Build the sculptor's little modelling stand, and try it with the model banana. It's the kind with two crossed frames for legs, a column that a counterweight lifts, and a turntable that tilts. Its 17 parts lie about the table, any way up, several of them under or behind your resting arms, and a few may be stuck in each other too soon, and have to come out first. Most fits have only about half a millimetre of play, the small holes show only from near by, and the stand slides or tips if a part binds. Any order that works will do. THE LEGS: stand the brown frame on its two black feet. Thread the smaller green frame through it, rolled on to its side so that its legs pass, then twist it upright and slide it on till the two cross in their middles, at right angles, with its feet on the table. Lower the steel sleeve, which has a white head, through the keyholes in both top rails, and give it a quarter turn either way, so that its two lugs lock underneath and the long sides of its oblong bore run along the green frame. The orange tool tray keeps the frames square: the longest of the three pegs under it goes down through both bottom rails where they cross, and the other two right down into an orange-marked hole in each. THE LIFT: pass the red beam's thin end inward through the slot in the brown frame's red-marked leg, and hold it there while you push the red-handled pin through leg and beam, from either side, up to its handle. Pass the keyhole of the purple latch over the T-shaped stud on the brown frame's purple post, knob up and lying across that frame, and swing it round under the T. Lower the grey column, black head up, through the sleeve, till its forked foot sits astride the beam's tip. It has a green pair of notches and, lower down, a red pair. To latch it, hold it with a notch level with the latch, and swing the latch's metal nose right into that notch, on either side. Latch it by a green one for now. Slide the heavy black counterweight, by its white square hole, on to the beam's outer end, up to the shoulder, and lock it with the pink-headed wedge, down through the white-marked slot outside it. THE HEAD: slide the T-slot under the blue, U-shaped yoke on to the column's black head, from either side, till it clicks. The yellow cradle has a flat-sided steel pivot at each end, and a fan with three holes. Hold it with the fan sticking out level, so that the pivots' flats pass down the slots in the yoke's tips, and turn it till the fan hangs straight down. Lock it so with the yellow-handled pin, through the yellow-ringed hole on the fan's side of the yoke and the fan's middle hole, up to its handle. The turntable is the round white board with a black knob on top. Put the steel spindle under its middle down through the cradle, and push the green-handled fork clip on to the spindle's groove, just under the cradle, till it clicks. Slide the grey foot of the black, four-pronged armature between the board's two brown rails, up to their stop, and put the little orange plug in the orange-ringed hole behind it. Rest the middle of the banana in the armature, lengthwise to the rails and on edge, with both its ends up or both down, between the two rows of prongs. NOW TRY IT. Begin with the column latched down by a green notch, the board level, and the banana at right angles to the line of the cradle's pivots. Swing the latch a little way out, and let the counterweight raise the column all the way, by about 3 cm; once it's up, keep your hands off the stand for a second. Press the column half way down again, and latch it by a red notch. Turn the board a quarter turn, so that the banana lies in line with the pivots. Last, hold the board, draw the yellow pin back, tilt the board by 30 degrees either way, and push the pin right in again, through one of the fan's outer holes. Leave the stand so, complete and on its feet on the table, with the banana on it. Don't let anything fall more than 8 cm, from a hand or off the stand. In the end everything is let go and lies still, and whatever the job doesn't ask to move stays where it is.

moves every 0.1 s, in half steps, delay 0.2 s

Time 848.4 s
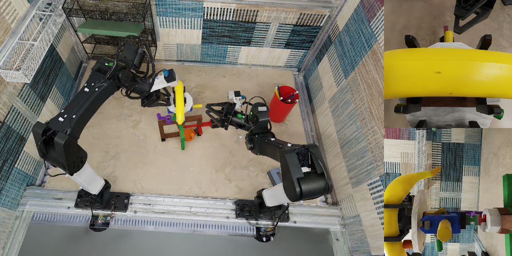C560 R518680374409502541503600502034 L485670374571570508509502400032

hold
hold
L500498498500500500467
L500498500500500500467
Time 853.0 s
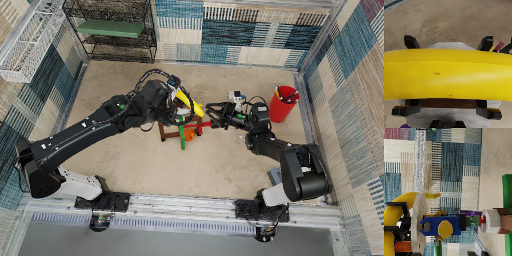C560 R518680375409502541503600501034 L488671366540568561583502444012

L504498504500472498490
L504498504500472498490
L504498504500470498490
L504498504500470498490
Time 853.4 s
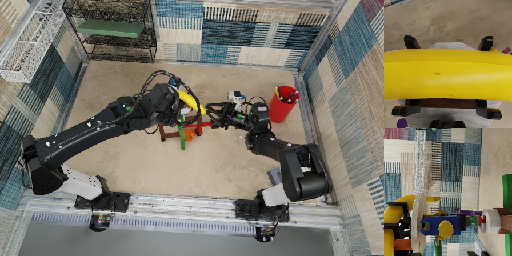C560 R518680375409502541503600501034 L489671366533568565589502454012

L504498504502468498490
L504498504502468498490
L504498504502468498490
L504498504502466498490
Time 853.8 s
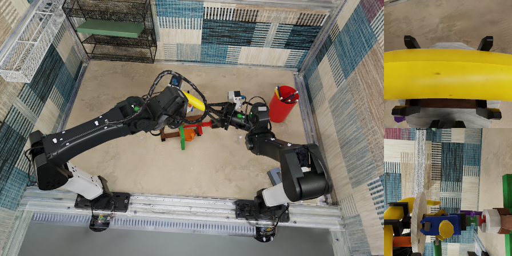C560 R518680375409502541503600501034 L490671366524569569594502466012

L504498504502468498490
L504498504502468498490
L502498504502470498490
L502498504502470498490
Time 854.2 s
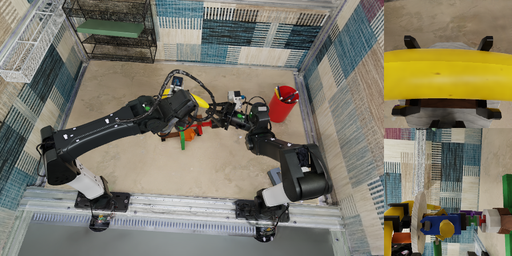C560 R518680375409502541503600501034 L492671365514569571598502479012

L502498504504472498490
L502500502504472498490
L502500502504474500490
L500498504504474500490
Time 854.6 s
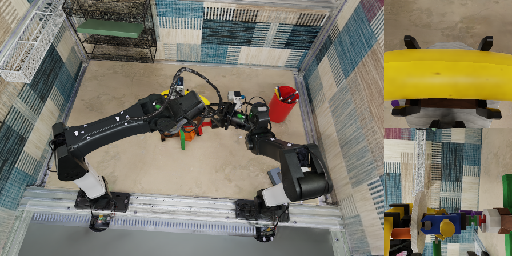C560 R518680375409502541503600501034 L493670365505569572600501492012

L500498504504476500490
L500498504504478500490
L500500502504478502490
L500500504504480502490
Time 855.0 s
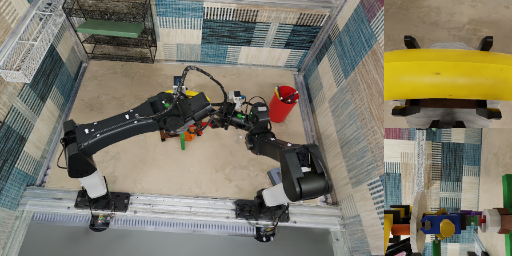C560 R518680375409502541503600501034 L494670365498569573600500503012

L498500502504484504490
L498500502504490504490
L496498502504494504490
L496500504504496504490
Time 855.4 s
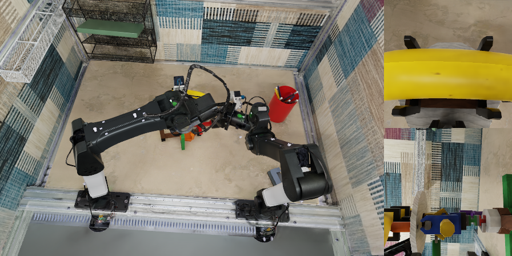C560 R518680375409502541503600501034 L494670365492569572599499511012

L496500504504498506490
L498498504504498506490
L498498504
L498498502
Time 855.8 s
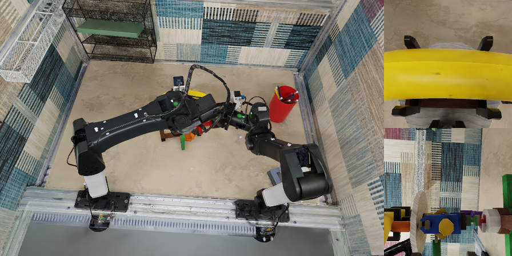C560 R518680375409502541503600501034 L494671365491568573599499513012

L496498502
hold
hold
hold
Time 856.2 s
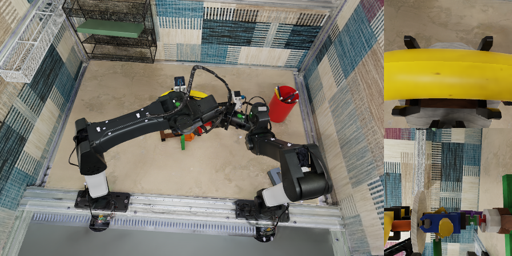C560 R518680375409502541503600501034 L494671365490567573599501513012

L498498502496500500490
L496498506492498501490
L500498504494496500490
L502500502494494498490
L502502500496490498490
L502500500498488496490
L500500500498492496490
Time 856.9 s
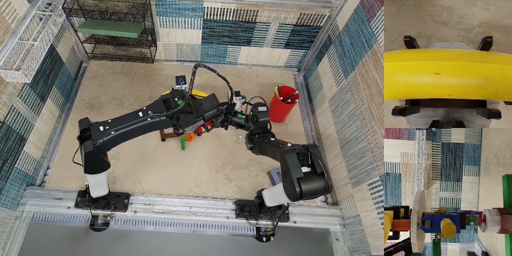C560 R518680375409502541503600501034 L495670366488568572599502514012

L500500498498494496490
hold
hold
hold
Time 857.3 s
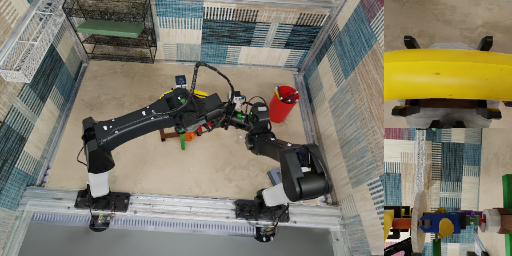C560 R518680375409502541503600501034 L495670366486569571598502518012

hold
hold
hold
hold
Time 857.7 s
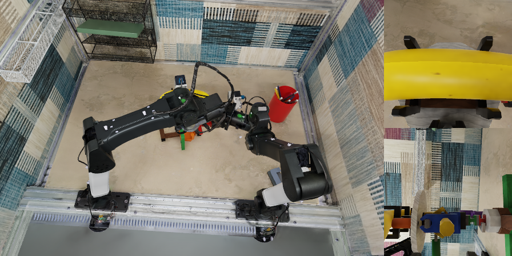C560 R518680375409502541503600501034 L495670366485569571598501519012

hold
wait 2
L500502500500502502521
L500500500500502502521
L500500500500502502517
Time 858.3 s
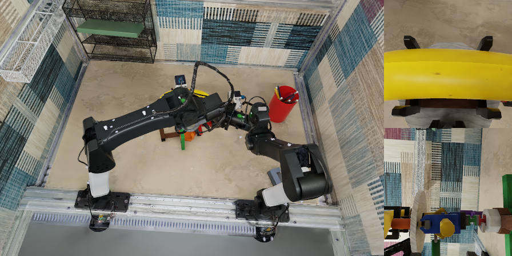C560 R518680375409502541503600501034 L495670365486570570598501519013

hold
hold
hold
L503486486502502500500
L506472469502504500500
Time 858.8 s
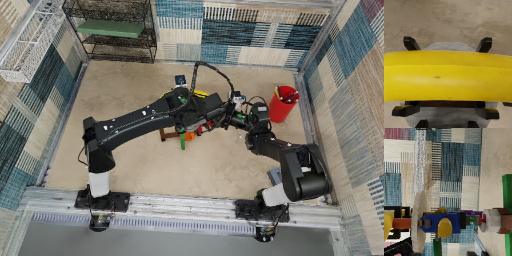C560 R518680375409502541503600501034 L495670365486570570598501519031

L513458463503508492535
L519454458505510484535
L525464482504500480518
L532464501504492472500
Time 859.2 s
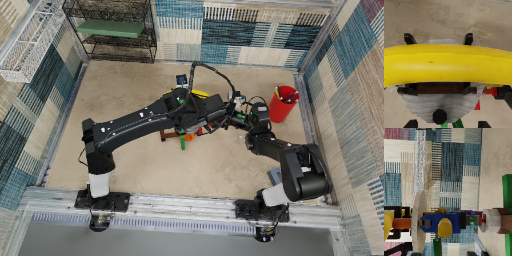C560 R518680375409502541503600501034 L497666362491569572599498515056

L511464509494496472500
L486486505481506483500
L458500497469518492500
L437490489463526493500
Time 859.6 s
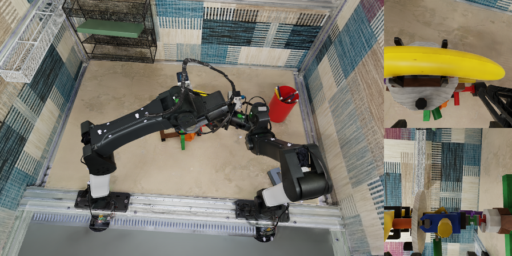C560 R518680375409502541503600501034 L502660361499569572598486514065

L428478478463536489500
L428474472463542487500
L433486465465548489500
L441494461467554489500
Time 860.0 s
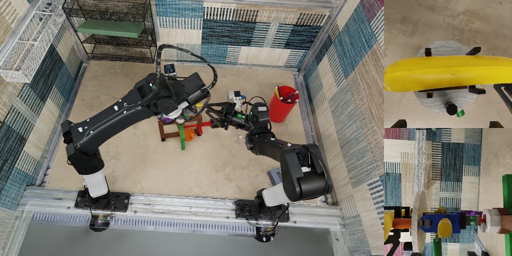C560 R518680375409502541503600501034 L491658362507580560598485509065

L455498459473558486500
L467494463478560480500
L488484475492560473500
L503476486501560468500
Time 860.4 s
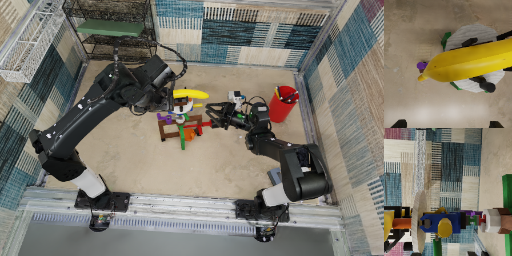C560 R518680375409502541503600501034 L478657359521587544598480493065

L518472497513558463500
L524468504519558462500
L529466510527556462500
L531460514531554461500
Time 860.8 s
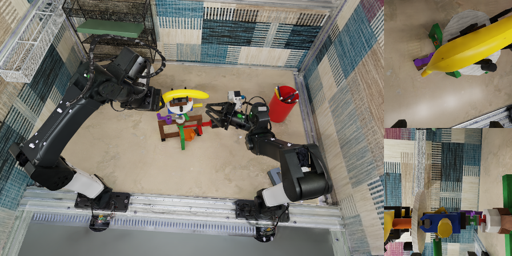C560 R518680375409502541503600501034 L473656359539585536591470472065

L531462518537554463500
L532460520541552465500
L532462522545552466500
L532462522547550466500
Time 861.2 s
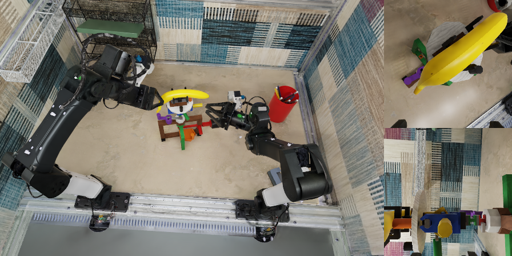C560 R518680375409502541503600501034 L474655362557575534579462451065

L530466522550550468500
L530466520550548468500
L527468516550546470500
L525470514550544470500
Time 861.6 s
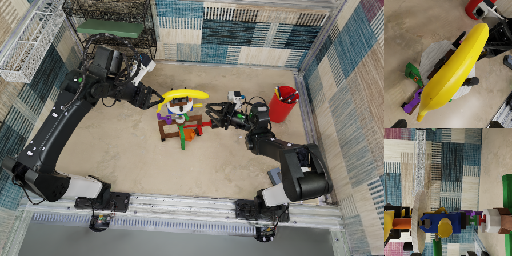C560 R518680375409502541503600501034 L475655367570563532564464432065

L523472510550542472500
L521472506550540472500
L520474502548538474500
L518478501548538474500
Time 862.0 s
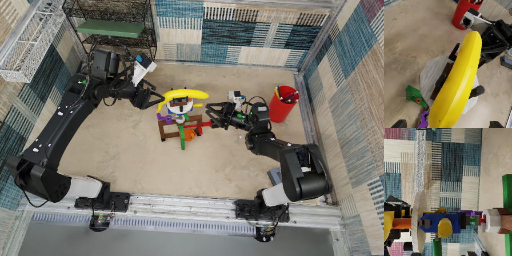C560 R518680375409502541503600501034 L477658371580552529548471417065

L516480497546536474500
L514482495542534477500
L513482493536530479500
L511480491532526479500
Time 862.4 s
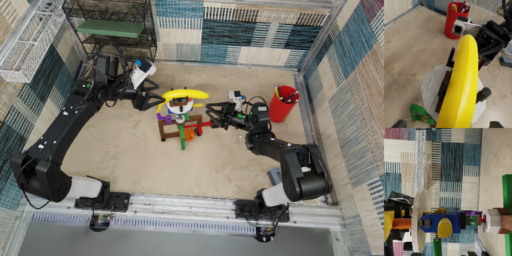C560 R518680375409502541503600501034 L478660373588541525535482408065

L509488489529524482500
L507494489527524484500
L507494489527524484500
L507490489521520486500
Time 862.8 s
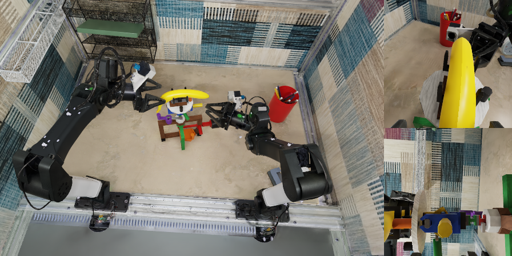C560 R518680375409502541503600501034 L479661374592534522526491404065

L507490491515516489500
L505488492509512489500
L505490492507510491500
L503492492505508492500
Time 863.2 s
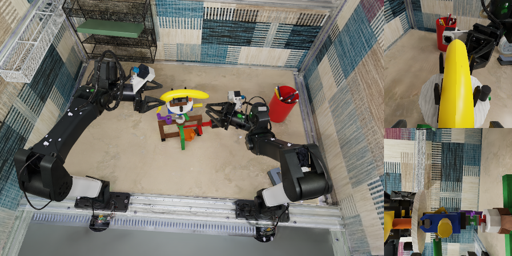C560 R518680375409502541503600501034 L480661374593530519521497402065

L503492490503508492500
L501492492504508494500
L502492494502506494500
L502494496
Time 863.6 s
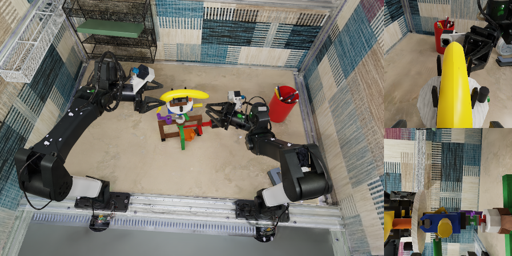C560 R518680375409502541503600501034 L480661373595527517518499402065

hold
hold
hold
hold
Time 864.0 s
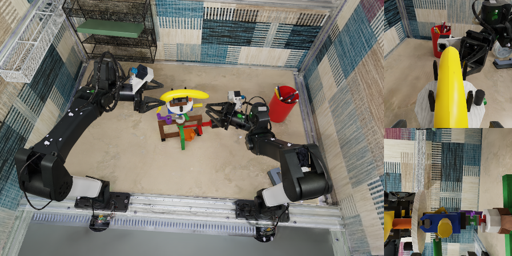C560 R518680375409502541503600501034 L481660373596525515516500401065

R487500509502496502500 L514506501500498502500
R477500516504494502500 L526508502
R470498520504492504500 L534510503502496502500
R471492514506492504500 L535510505504494502500
R477488510506494504500 L525508512504492502500
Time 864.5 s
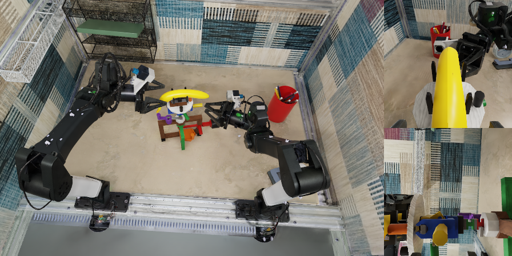C560 R517681377408502540503600501034 L482660372596525515515500401065

R478488506506496504500 L519506515504492502500
R478490506 L517502517504492502500
R476492506 L519506515502494502500
R479494508 L521510514500494502500
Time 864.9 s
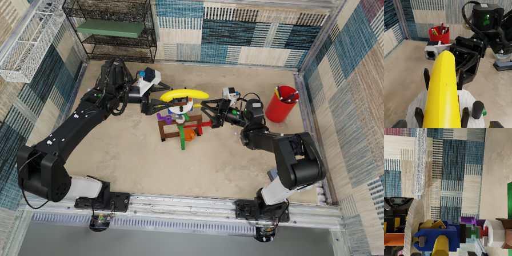C560 R513681378407500537502600503034 L486661372596524515516501401065

R481494508 L519512515498494502500
R489496507 L513510513498494502500
R493496507 L507506511500494502500
R494496506 L505506510
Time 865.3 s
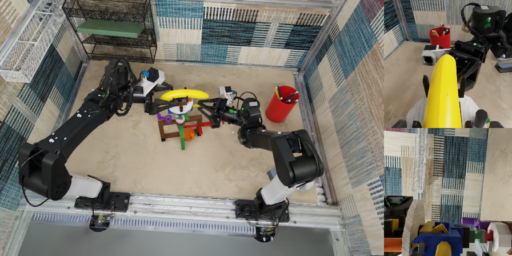C560 R511681379406499535501600504034 L489662373596524516516502401065

R494498504 L505506508
R496498504 L504506506
R496500502 L502504504
R496498502
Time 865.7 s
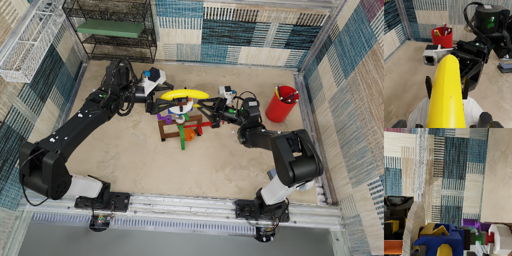C560 R510680379407499536501600504034 L489662373595524517518502402065

R496498502
hold
hold
hold
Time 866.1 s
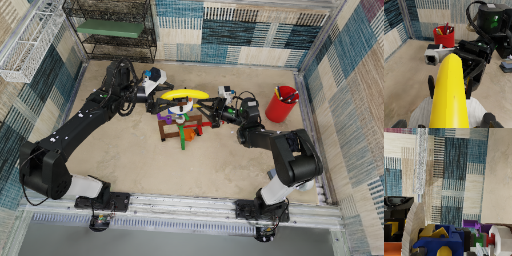C560 R510680379407499536501600504034 L490663374595525519519502402065

hold
R500500500500500500465 L500500500500502500460
R500500500500500500465 L500500500500502500460
R500500500500500500486 L500498498500502500460
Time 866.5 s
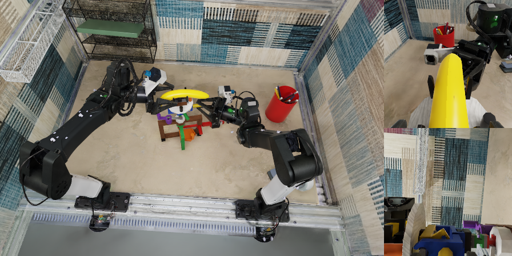C560 R510680380407499536501600505024 L490663374595525519519502402056

R502498498500500500488 L500498498500502500460
R502498498500500500488 L500498498500502500460
R502498498500500500488 L500498498500502500460
hold
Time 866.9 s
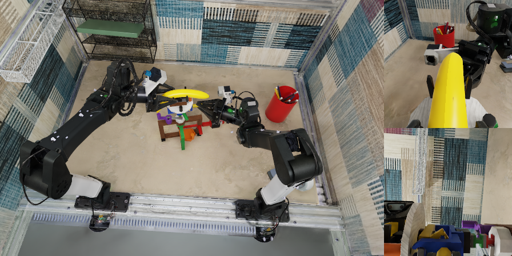C560 R510681380407499536501600504012 L490663374595525519519502402043

hold
hold
hold
hold
hold
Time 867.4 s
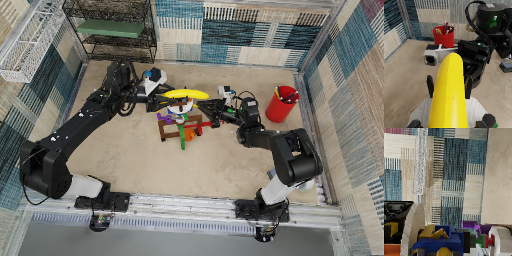C560 R510681380407499536501600504012 L490663374595525518518502402043

R498498498
R494498498
R494498498
R492498499
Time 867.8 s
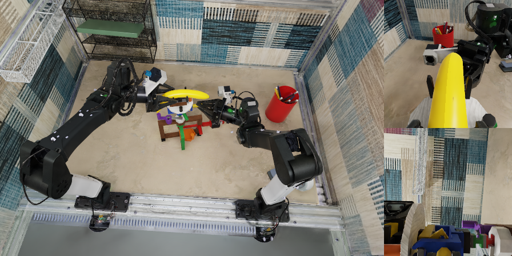C560 R510681380407499537501600504012 L490663374595525518518502402043

R492498499
R494498498
R494498498
R494498498
R494498498
R494498498
R496498498
R496498498
R496498498
